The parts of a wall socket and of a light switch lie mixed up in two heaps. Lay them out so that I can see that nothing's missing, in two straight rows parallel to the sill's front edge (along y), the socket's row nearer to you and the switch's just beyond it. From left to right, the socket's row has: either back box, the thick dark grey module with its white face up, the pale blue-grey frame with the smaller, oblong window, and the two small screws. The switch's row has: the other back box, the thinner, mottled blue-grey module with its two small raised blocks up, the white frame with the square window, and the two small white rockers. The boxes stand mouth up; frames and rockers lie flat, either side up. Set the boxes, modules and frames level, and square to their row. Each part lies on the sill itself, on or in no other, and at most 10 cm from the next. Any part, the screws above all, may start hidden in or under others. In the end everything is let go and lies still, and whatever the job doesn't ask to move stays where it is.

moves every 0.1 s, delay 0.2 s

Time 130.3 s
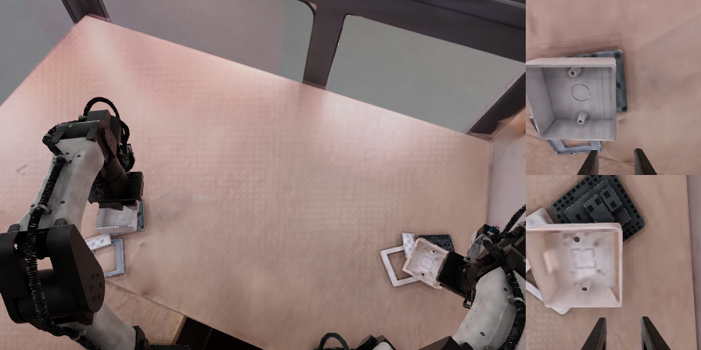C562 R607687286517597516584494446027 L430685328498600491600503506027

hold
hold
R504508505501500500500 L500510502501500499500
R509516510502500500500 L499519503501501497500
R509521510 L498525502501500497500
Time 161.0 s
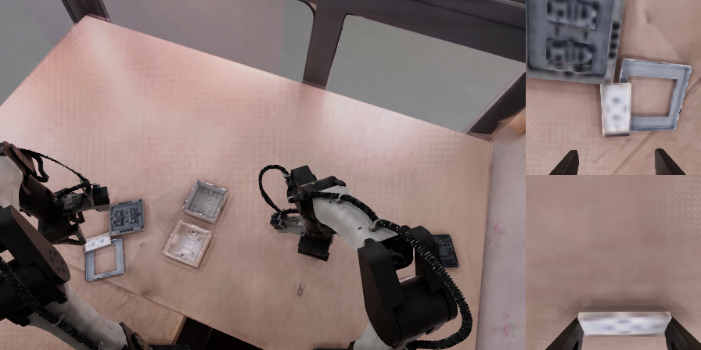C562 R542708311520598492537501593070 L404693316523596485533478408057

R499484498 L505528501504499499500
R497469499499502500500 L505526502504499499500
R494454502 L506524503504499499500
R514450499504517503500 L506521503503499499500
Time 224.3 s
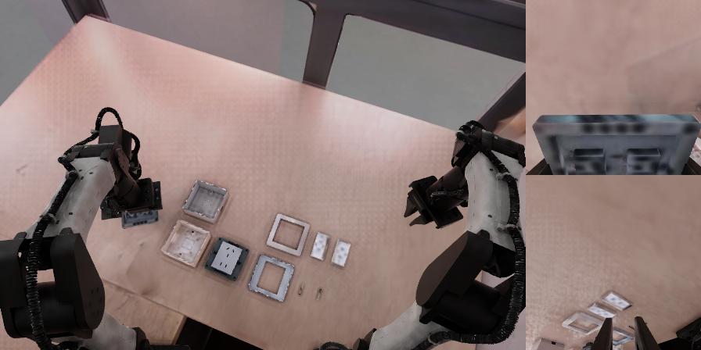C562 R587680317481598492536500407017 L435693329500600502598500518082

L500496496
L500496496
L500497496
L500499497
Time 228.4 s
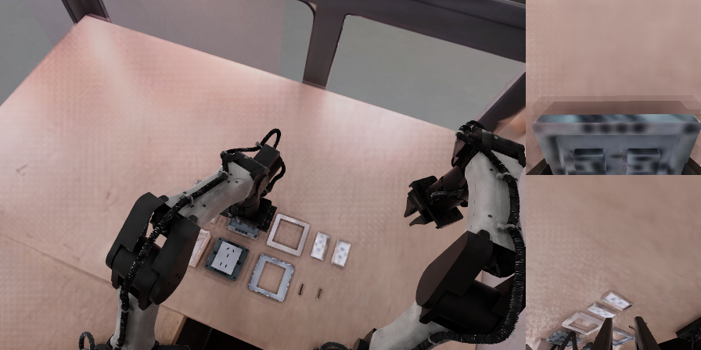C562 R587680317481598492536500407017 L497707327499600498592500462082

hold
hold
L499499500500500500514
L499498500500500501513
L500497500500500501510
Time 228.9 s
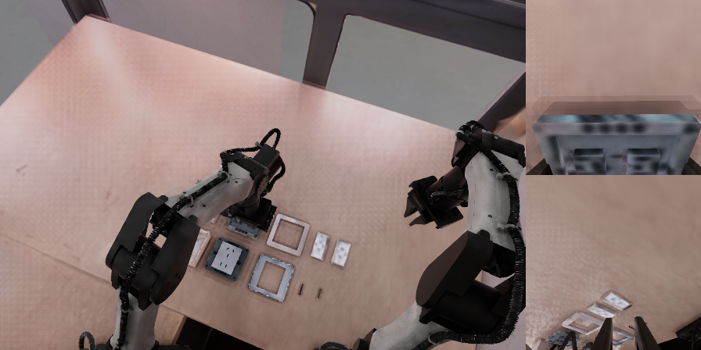C562 R587680317481598492536500407017 L497707328499600498592500462084

L501497499
L501490497
L500483496499500501500
L499466497
L498450497
L477442496500492501500
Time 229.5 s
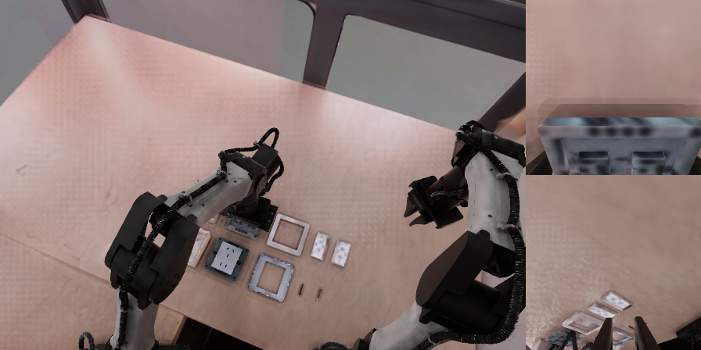C562 R587680317481598492536500407017 L497707328499600498593500463093

L454442494501485500500
L430451488499478501500
L420465483498475502500
L420476478495474502500
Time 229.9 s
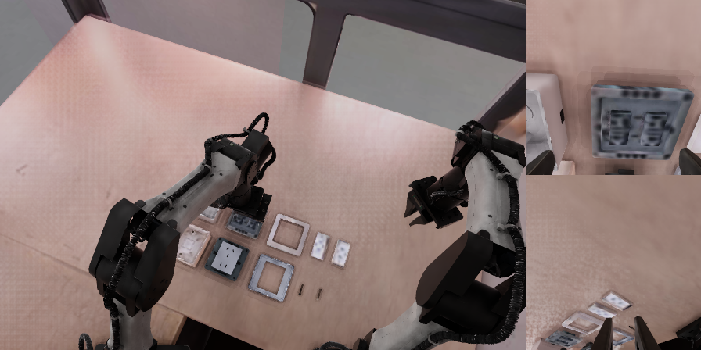C562 R587680317481598492536500407017 L487693331501600502597499475093

L424481477495475502500
L425480479496476501500
L426478480497477501500
L427477480497477501500
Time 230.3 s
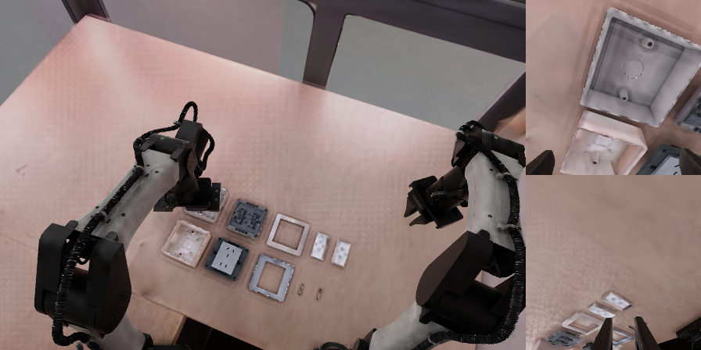C562 R587680317481598492536500407017 L456688328500600500599500510093

L429478480497478500500
L435480479496480500500
L441480481497483500500
L459479486498489500500
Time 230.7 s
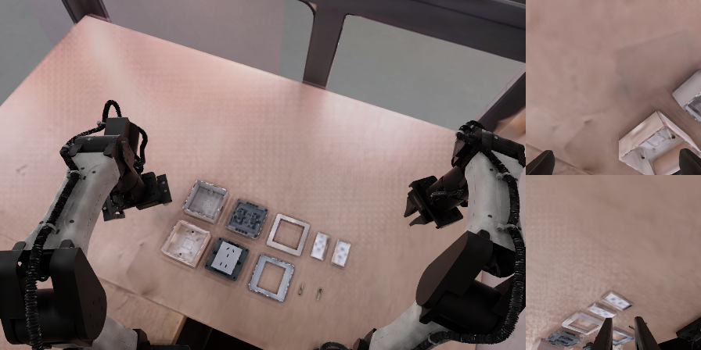C562 R587680317481598492536500407017 L433685326500600500592500538093

L472478492499494500500
L488482495
L498486495498503500500
L503489494498504499500
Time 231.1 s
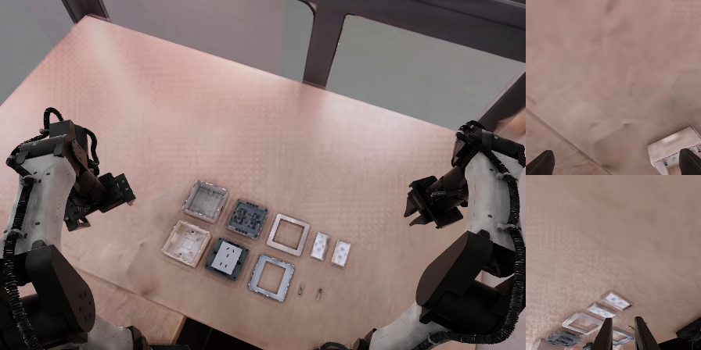C562 R587680317481598492536500407017 L420682324500600501586500552093

L503489495498504499500
L503489495498504499500
L503489495498504500500
L503491496498503500500
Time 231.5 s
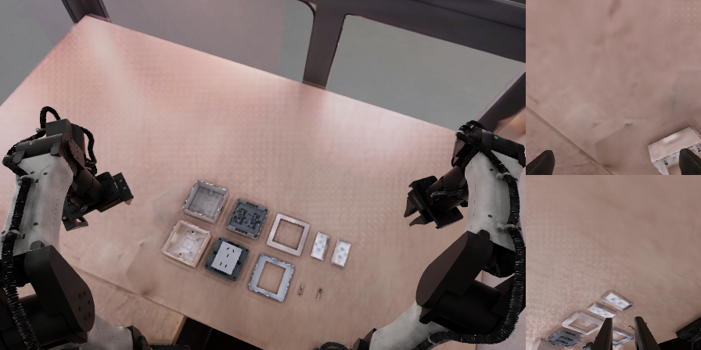C562 R587680317481598492536500407017 L420682324500600500586500550093

L503494496
L502496497
L501497498
L500498500
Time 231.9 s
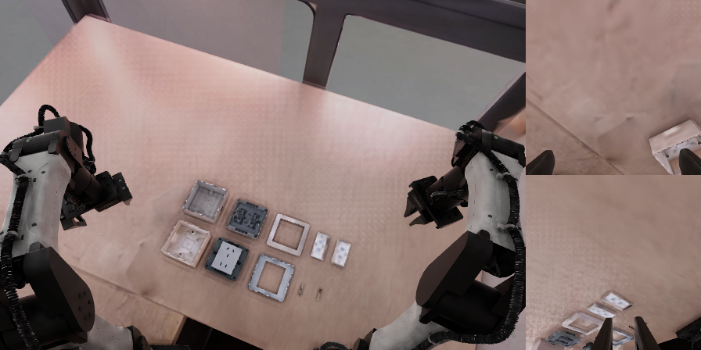C562 R587680317481598492536500407017 L420680323501600498587500549093

L500498501
hold
hold
hold
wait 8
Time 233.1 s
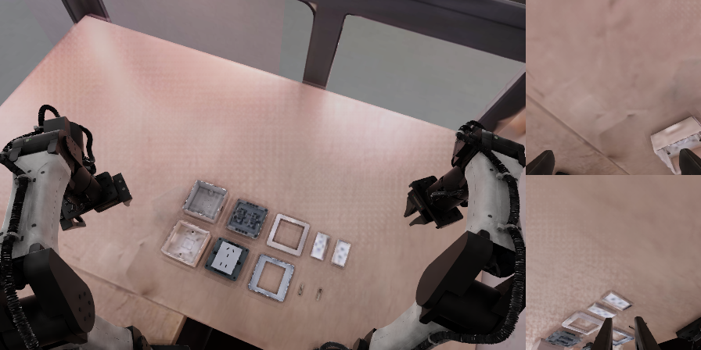C562 R587680317481598492536500407017 L420680323500600498587501549093

hold
hold
hold
hold
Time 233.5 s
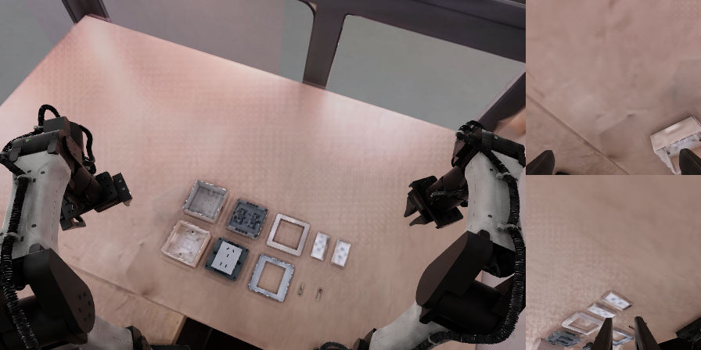C562 R587680317481598492536500407017 L420680323500600498587501549093

hold
hold
hold
hold
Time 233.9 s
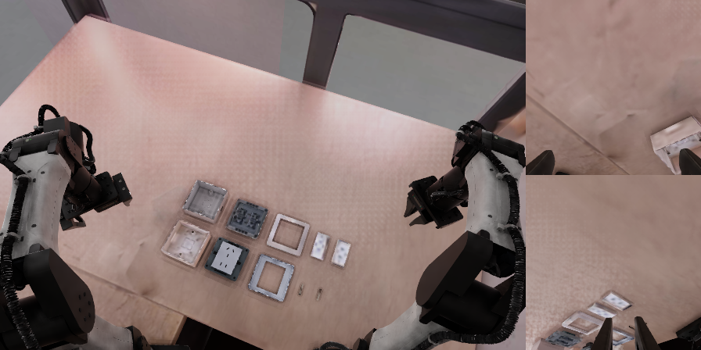C562 R587680317481598492536500407017 L420680323500600498587501549093

done
